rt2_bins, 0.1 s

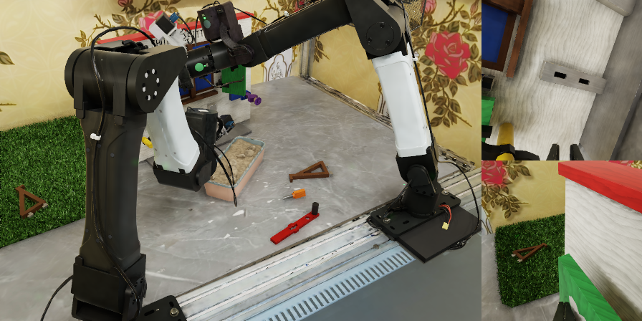R 423 100 230, 33 91 -26, 94 -35 0, 0. L 376 62 89, 96 -10 -26, -28 -36 -89, 10. Camera -355 291 545, 73 -39 -56, -47 -88 0

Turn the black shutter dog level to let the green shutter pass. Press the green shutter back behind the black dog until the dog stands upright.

0 128 128 128 128 128 128 255 126 128 128 128 127 129 229
